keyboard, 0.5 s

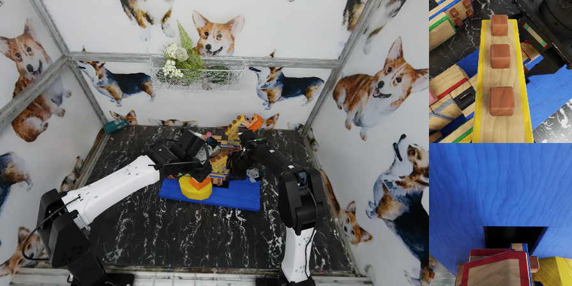R 76 722 442, -49 87 6, -12 0 -99, 43. L -17 598 395, 45 79 42, 72 -4 -69, 31. Camera 803, 2 76 65, 100 -2 0

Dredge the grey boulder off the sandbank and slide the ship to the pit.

R> x43 L> a3 r1 w4 e2 x31
